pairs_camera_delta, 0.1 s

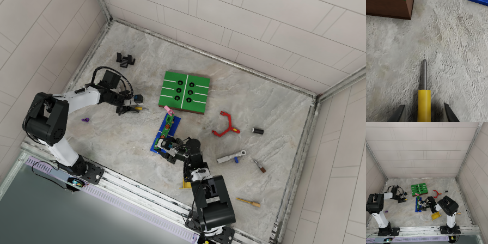R -103 99 941, -89 -29 36, -39 89 -24, 46. L -222 -68 1050, 61 24 76, -7 96 -26, 37. Camera 1012, 0 -26 -97

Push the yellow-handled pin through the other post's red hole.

R: position x=-1 y=+3 z=+2 rotation rx=-0.6 ry=-0.1 rz=-0.2 grip=-45 | L: rotation rx=-0.1 ry=+0.0 rz=+0.0 grip=-37
